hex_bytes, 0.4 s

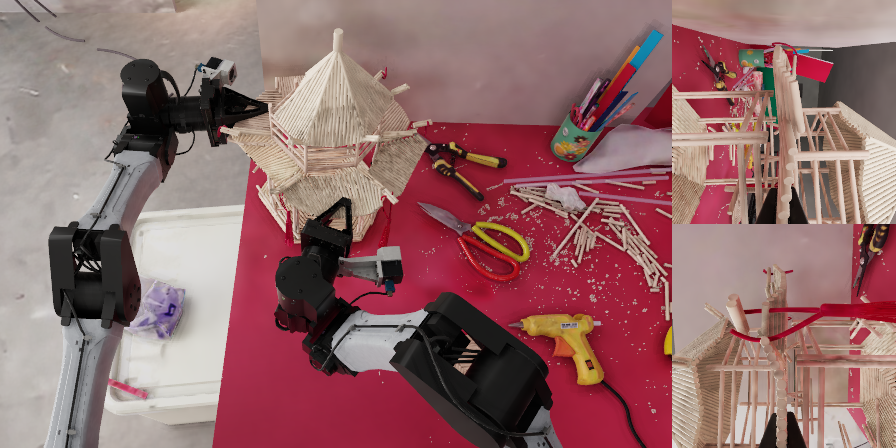R 22 725 444, 35 -1 94, -2 100 1, 5. L -113 725 628, 100 0 8, 0 -100 0, 7. Camera 887, 1 87 50, 100 -1 0

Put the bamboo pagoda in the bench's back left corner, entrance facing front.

8017FB8017FF810806FFF7FE8048017FC7FD807FC3
